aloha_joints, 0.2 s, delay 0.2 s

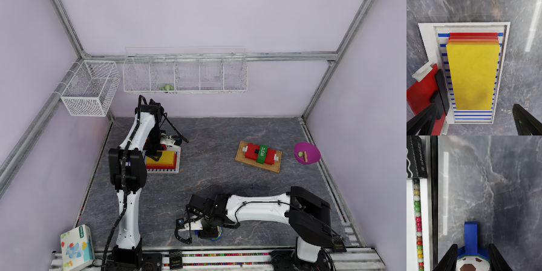R joints 71 105 66 -37 -6 -24, 111 56 37, -1 27 -96, 100 7 1, 36. L joints -7 132 126 -84 0 85, 440 254 112, 0 1 -100, -100 4 0, 92. Camera -118 63 894, 64 -2 -77, -2 -100 1
[-0.120, 2.300, 2.192, -1.473, -0.008, 1.487, 0.97, 1.231, 1.837, 1.159, -0.653, -0.102, -0.420, 0.38]

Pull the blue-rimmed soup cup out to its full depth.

[-0.120, 2.300, 2.191, -1.472, -0.008, 1.487, 0.97, 1.238, 1.875, 1.152, -0.612, -0.109, -0.412, 0.38]
